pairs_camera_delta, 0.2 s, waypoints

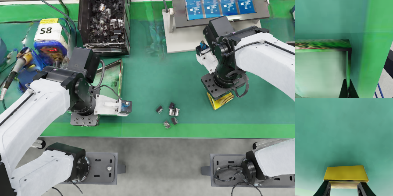R 202 -20 715, 9 34 94, 89 -45 8, 42. L -150 44 715, 5 29 96, -5 96 -29, 3. Camera 712, -6 -28 -96

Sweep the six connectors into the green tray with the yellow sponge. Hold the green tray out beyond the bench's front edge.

R: position x=-2 y=-2 z=-7 rotation rx=+0.1 ry=+0.1 rz=+0.6 grip=-5 | L: position x=+4 y=+1 z=-13 rotation rx=+0.2 ry=+0.4 rz=-0.1 grip=-3
